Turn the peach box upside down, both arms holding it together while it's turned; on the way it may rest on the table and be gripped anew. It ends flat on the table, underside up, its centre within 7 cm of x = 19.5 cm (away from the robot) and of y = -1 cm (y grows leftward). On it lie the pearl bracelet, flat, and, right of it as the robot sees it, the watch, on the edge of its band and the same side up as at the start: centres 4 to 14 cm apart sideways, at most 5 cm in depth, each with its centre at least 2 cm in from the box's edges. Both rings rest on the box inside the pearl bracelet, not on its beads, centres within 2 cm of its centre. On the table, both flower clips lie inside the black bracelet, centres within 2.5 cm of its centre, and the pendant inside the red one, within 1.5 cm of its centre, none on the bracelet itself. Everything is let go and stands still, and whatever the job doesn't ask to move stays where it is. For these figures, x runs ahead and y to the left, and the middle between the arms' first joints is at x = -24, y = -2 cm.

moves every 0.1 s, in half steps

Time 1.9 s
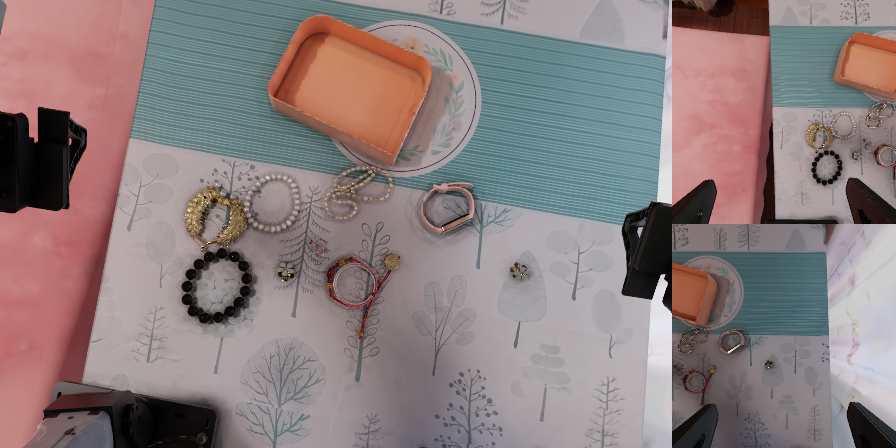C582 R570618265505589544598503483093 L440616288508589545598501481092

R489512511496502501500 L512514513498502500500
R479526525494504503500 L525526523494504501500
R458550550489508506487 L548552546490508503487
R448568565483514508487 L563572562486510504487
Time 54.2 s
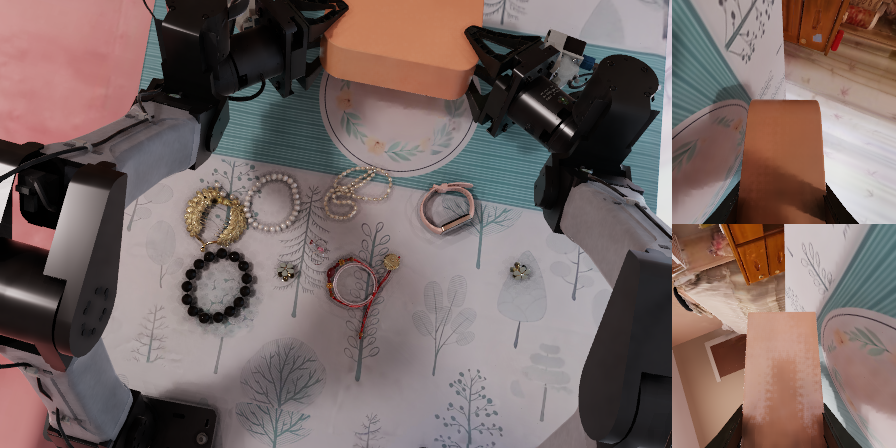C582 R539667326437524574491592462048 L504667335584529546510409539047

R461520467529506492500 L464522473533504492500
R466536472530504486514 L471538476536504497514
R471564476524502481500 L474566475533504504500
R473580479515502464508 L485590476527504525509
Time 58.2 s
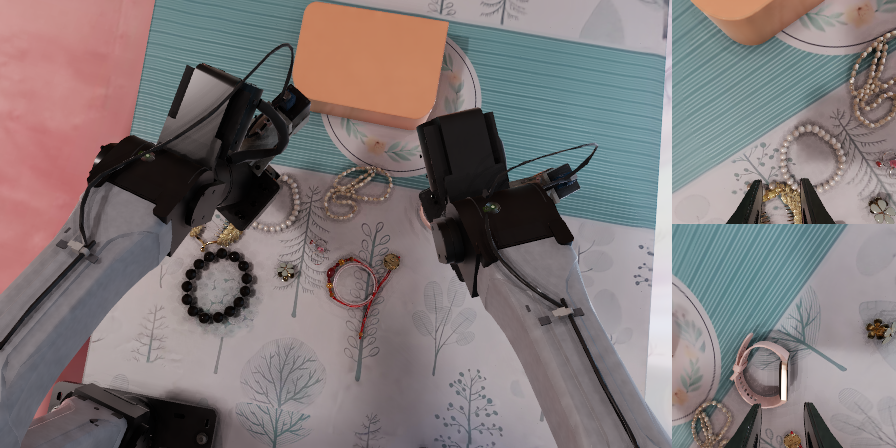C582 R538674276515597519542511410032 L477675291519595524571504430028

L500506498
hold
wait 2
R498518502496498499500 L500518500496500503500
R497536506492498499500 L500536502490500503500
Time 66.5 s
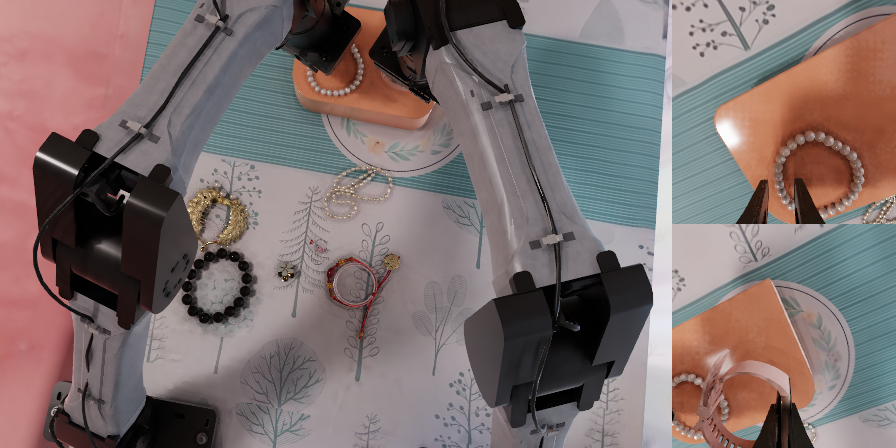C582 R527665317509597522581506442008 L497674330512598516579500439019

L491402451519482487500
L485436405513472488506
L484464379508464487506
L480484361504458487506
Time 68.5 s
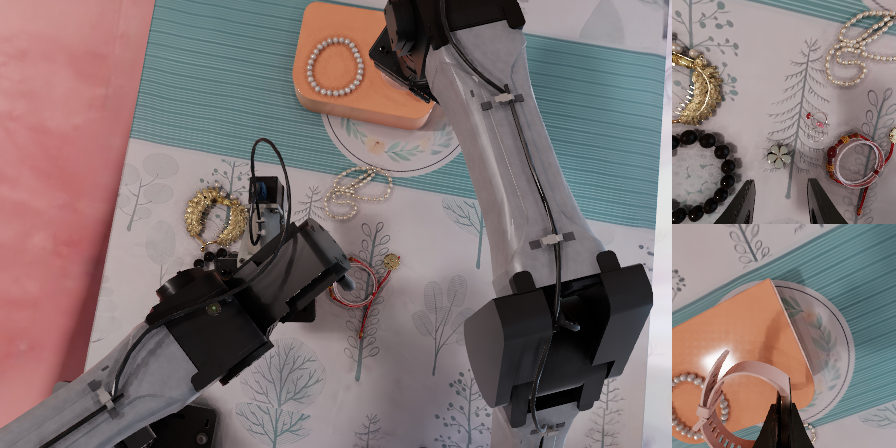C582 R527665317509597522581506442008 L485677263511595528599490497038

L500492502
hold
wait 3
R504516501497500496500 L500518498497500504500
R508530501495500493500 L500536498491500511500
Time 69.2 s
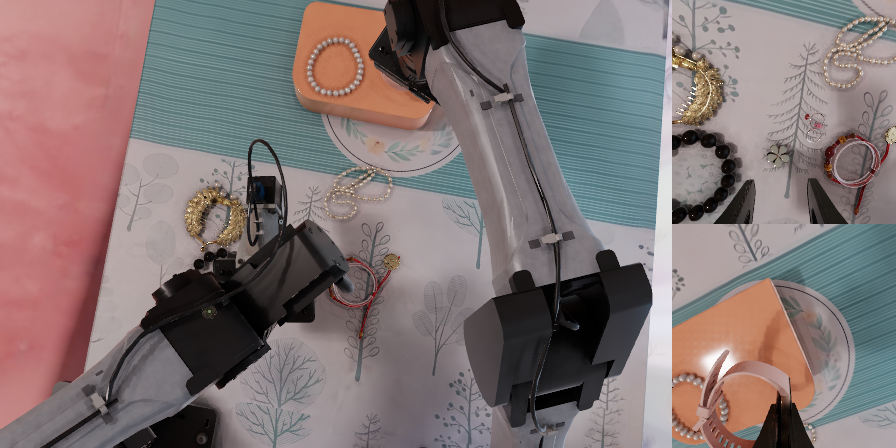C582 R527666317509597521581505442008 L485677263511595528599489497038

R506542501493500493500 L500554498488500516500
R506546501493500493500 L500564498486500518500
R506542503493500495500 L500554498488500514500
R506542501493500495500 L497544496489500511500
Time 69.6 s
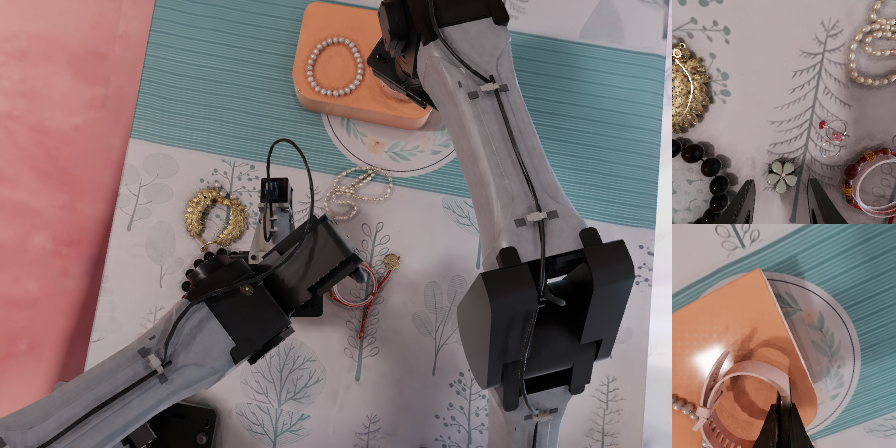C582 R527672317511598517581501442008 L485684263504597523600497498038

R504524501 L499532496493500509500
R504504503501500496500 L500526498495500507500
R504498503 L500518498497500504500
R504498503 L500514498
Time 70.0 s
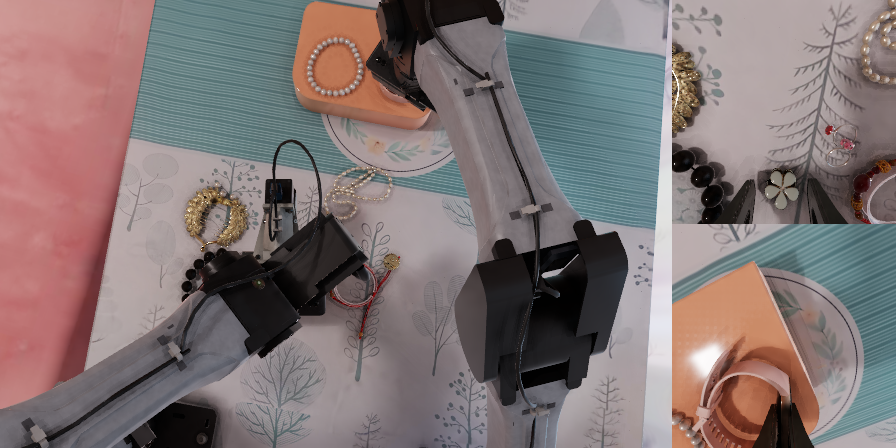C582 R527674317511598515581500442008 L485687263501598521600499498038

R504500503 L498510498
R504498503 L498510498
R504498503 L498510498
R504498503 L498510498
R506500503 L500508498
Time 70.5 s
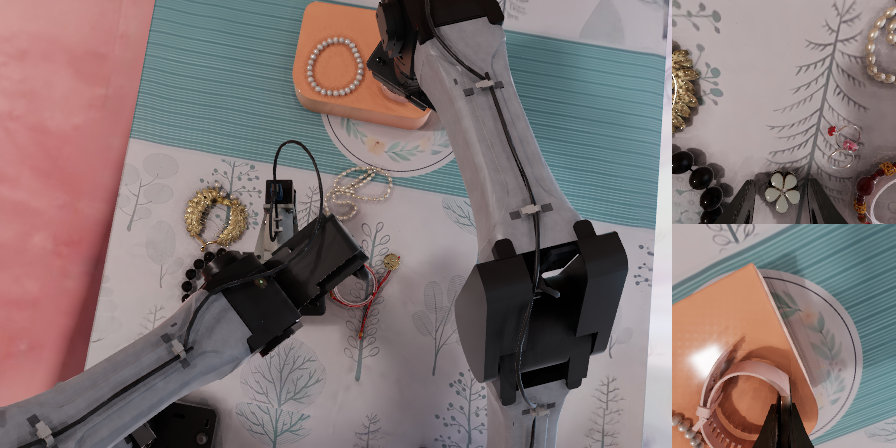C582 R527674317512598516581499441008 L485688263500598520600500498038

R504500503 L500506500
hold
hold
hold
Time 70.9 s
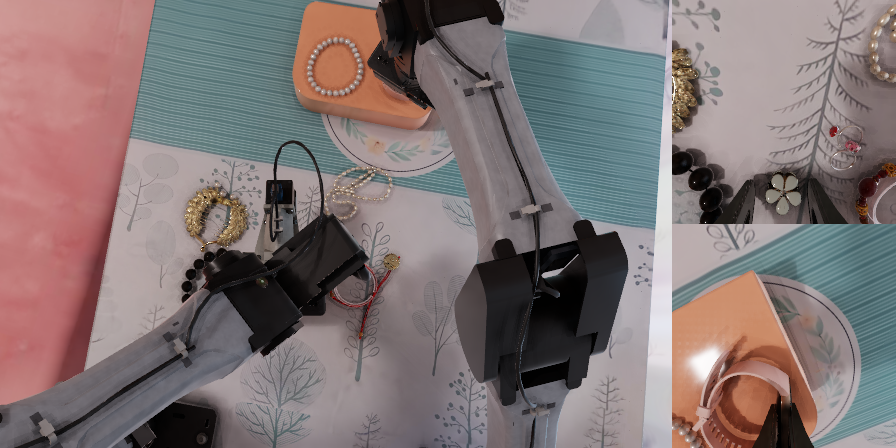C582 R528674318513598516581499441008 L485688263500598520600500498038

hold
R500500498500500500514 L500502500498500500494
R499500496498500500514 L500502500498500500494
R499502496498500500509 L500502500498500500489
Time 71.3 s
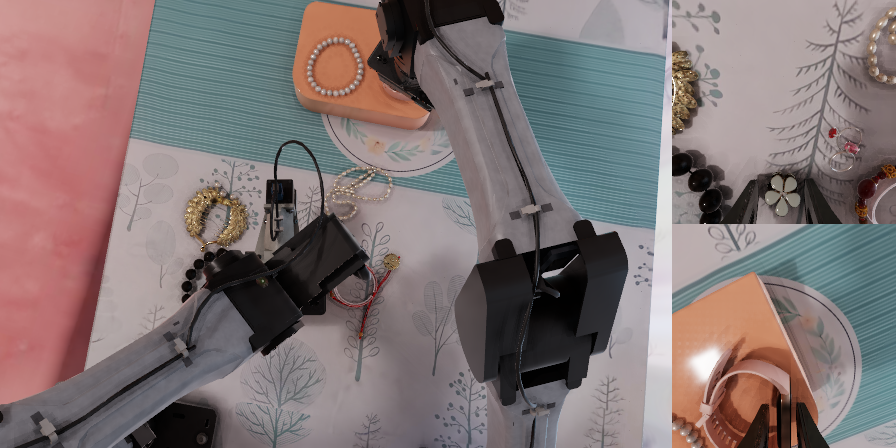C582 R528674318513598517581499441021 L485688263500598521600500498031

L500502498498500500489
R500476498504500501500 L499502496498500500489
R500450500508500503500 L499500496496500501489
R500432500513500504500 L502486498499500496489
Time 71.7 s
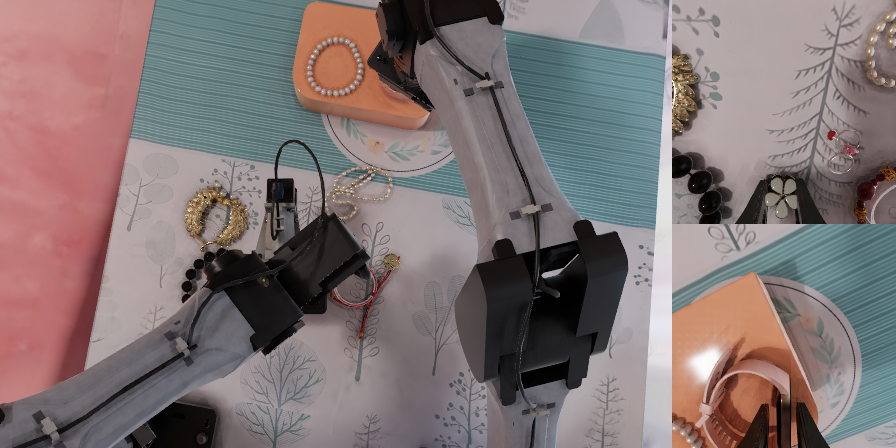C582 R528674318513598517581499441021 L485688263500598521600500498020

R498414500519500504500 L504472499503500494490
R496402503523500505500 L504454499505500489494
R498402502523500505500 L506438501510500483494
R496428472515498504500 L478434503512496482494
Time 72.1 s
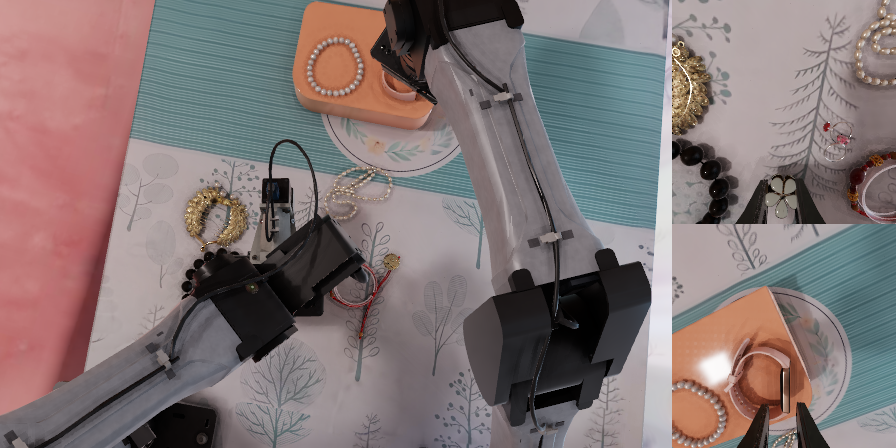C582 R528665318512597523581504441021 L485685263502597523600498498020

R490454443509498505500 L447440499512490484504
R483484403506496503500 L408460494511484489500
R470504381507494505500 L388476493513482490500
R464518364503492506506 L406486492511486492500
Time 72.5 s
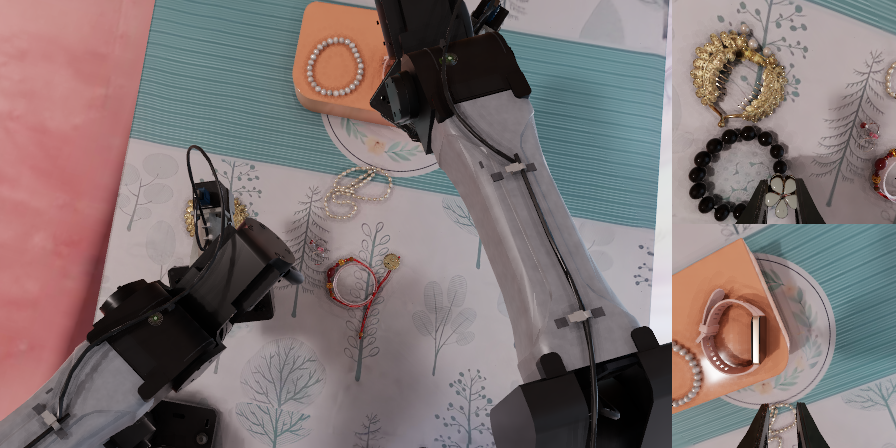C582 R526665303510596526583507444023 L470678263506595531599490510020

R465524359503494506506 L432490493507494495500
R469528361503496506505 L465492495
R469530361503498506500 L483494494
R473526374503498506500 L497494492500506498500
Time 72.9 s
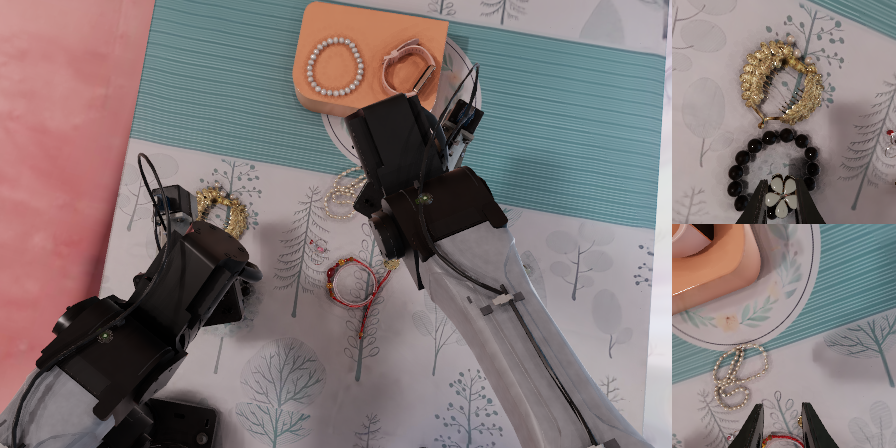C582 R521672280507596526586508449029 L464678263506594534599490513020

R477524386503500506500 L499496492500506498500
R483516418505502505500 L499496492
R488512441504504503500 L499494492
R494502469504504503500 L499496494
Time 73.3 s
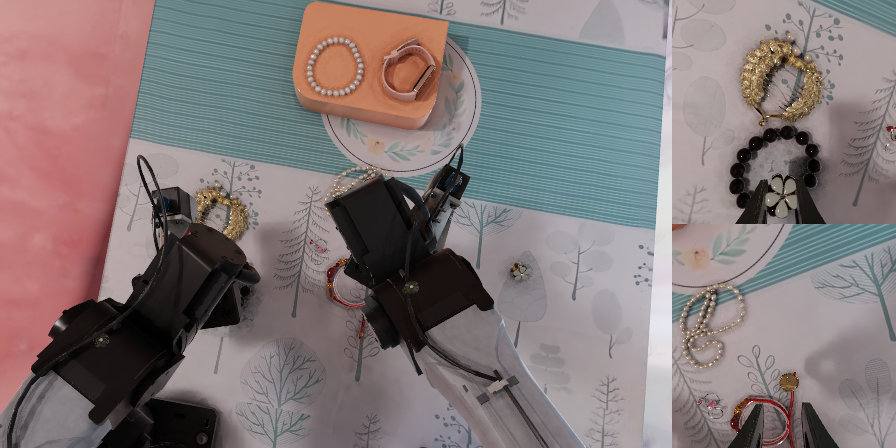C582 R519676266505596527586509450029 L464677262507594534599489511020

R498498484 L499498496
R499494494504504501500
R497494494
R497494494
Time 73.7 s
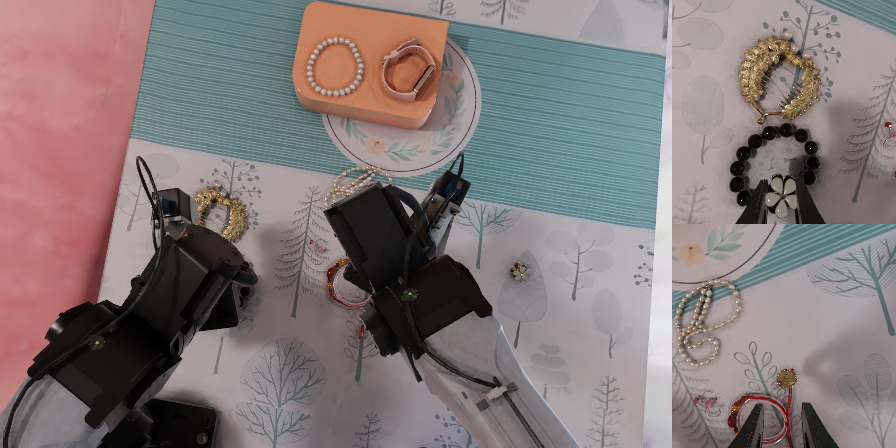C582 R519676265505596527586509449029 L464677262507594533599489510020

R497494494
R499494496
R499496496
hold
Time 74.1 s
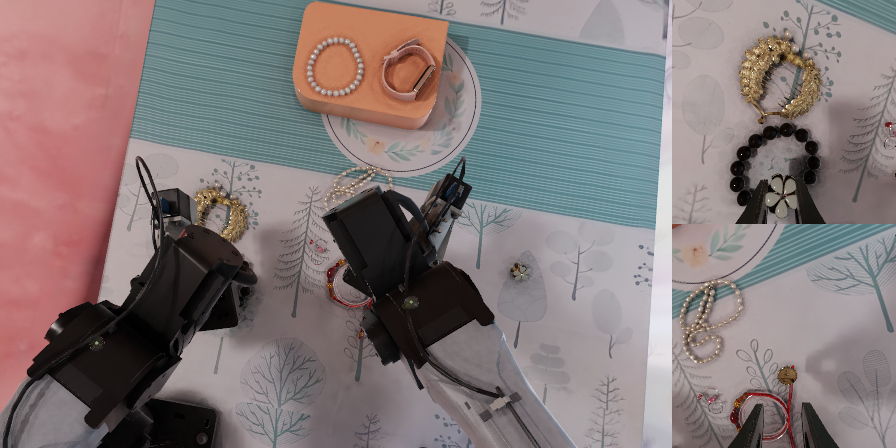C582 R518675265505596528585511449029 L464677262507594533599489510020

hold
hold
hold
R502518502496498499500 L502518502493500505500
R503534506492498497500 L504536501485498508500
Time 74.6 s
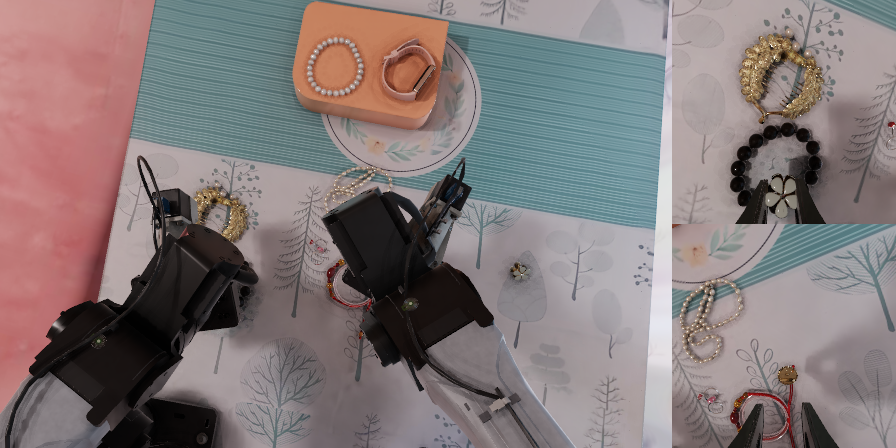C582 R518676265505596529585511449029 L464679262506595531599491510020

R503552504487498494500 L504548503481498513500
R504566499481498490500 L506550503483500512500
R505560495481498490500 L504542503487500510500
R506548497485498494500 L504538503489498508500
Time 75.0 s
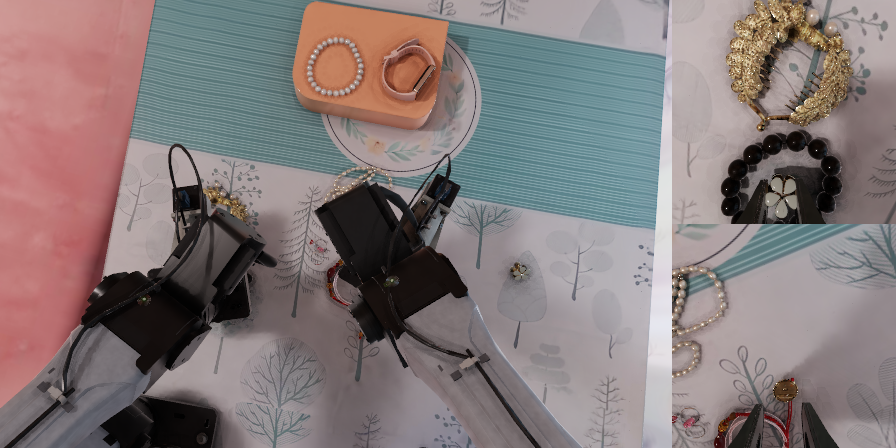C582 R518683265508597523585505448029 L464686262498598521599499511020

R504536499489498495500 L504520503494498503500
R504532499492498497500 L504508503
R504530497492498497500 L504500503
R506526497492498497500 L504500503
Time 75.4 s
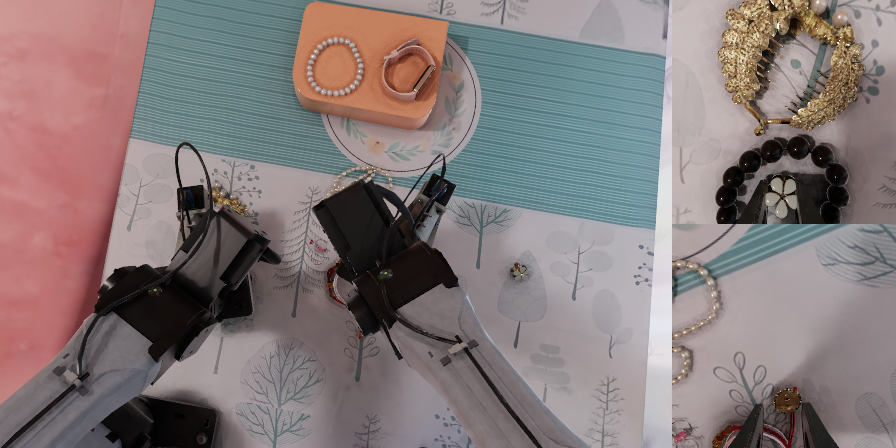C582 R518686266509597521585504448029 L464688261497598519599501511020

R506522497492498497500 L505500505
R506520497492498497500 L505500505
R506518497492498497500 L505500505
R506516497494498497500 L505500505
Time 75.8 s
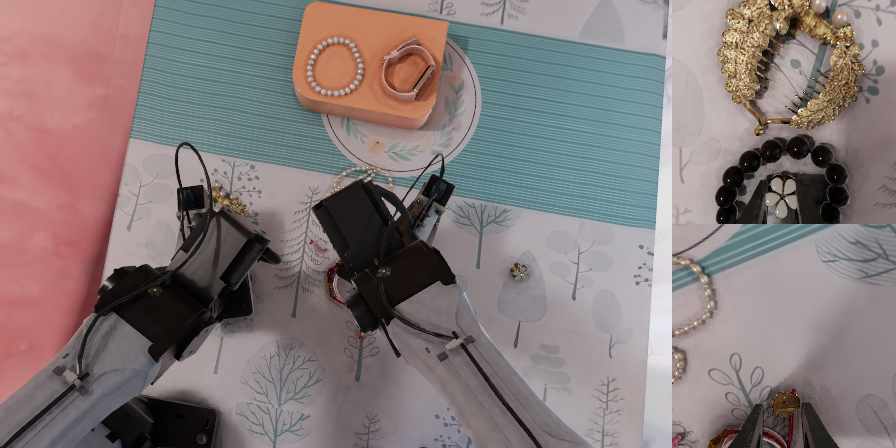C582 R518687265510597520586502448029 L464688261497598519599501511020

R504516497494498499500 L504500503
R502510500 L504498503
R502506500 L504498503
R502506500 L504498503
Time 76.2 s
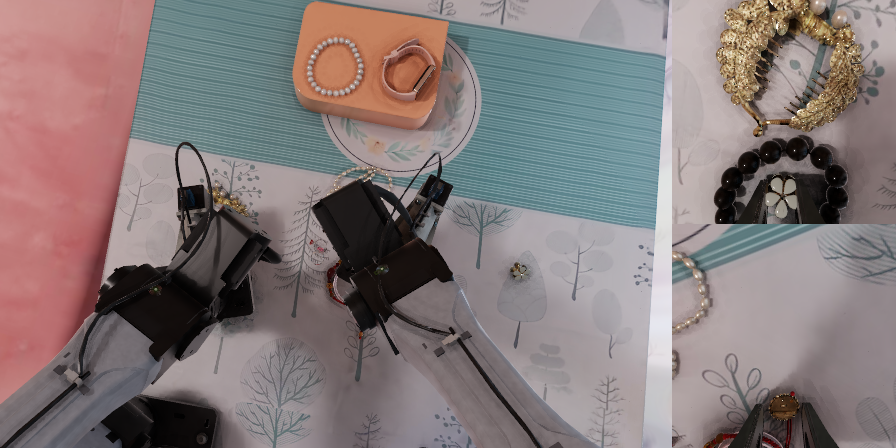C582 R518687265510598519586501449029 L464688261497598519599501511020

R500506500 L504498503
R500506500 L503498504
R500506500 L503498504
R502506500 L502498502
R502506500
R500506500
R502506500
R500506500
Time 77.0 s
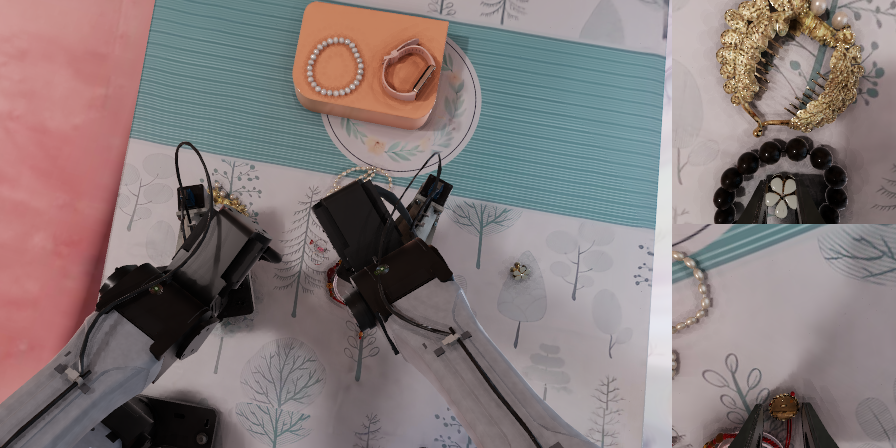C582 R518687265510598519586501450029 L464688262497598519599501512020

R500506500496502501494 L502498502502502500514
R500506500496502501494 L502498502502502500509
R502506500496502501489
R502506498498502500489
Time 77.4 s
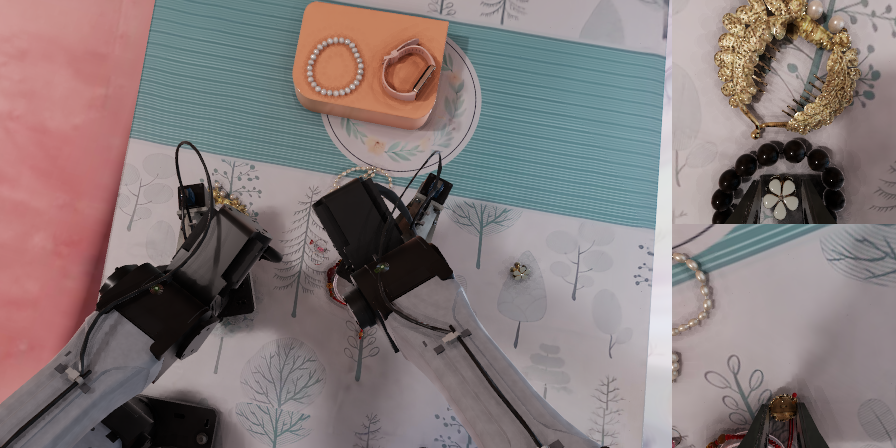C582 R518687266510598519586501449020 L464688262498598520599500512029

R502506498498500498489
R502506498498500498494
R502506498498500498494
R502506498498500498494
